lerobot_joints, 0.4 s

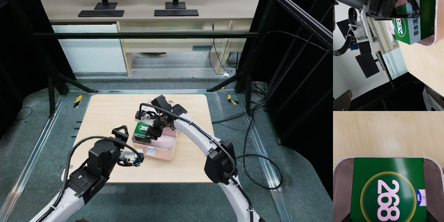R joints 37 142 138 -56 -21 -34, 431 99 133, 15 58 -80, 97 -23 2, 67. L joints -29 57 42 -8 -19 100, 329 192 250, 92 -13 -37, -30 36 -88, 92. Camera -51 7 866, 64 0 -77, -1 -100 -1
{"right_j1.pos": 37.4, "right_j2.pos": 141.8, "right_j3.pos": 137.7, "right_j4.pos": -56.3, "right_j5.pos": -20.9, "right_j6.pos": -33.9, "right_grip.pos": 72, "left_j1.pos": -29.2, "left_j2.pos": 57.5, "left_j3.pos": 42.2, "left_j4.pos": -8.3, "left_j5.pos": -19.0, "left_j6.pos": 100.3, "left_grip.pos": 100}

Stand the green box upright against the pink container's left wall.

{"right_j1.pos": 38.1, "right_j2.pos": 145.3, "right_j3.pos": 130.1, "right_j4.pos": -48.1, "right_j5.pos": -20.0, "right_j6.pos": -32.2, "right_grip.pos": 66, "left_j1.pos": -29.2, "left_j2.pos": 57.5, "left_j3.pos": 42.1, "left_j4.pos": -8.3, "left_j5.pos": -19.0, "left_j6.pos": 100.3, "left_grip.pos": 100}
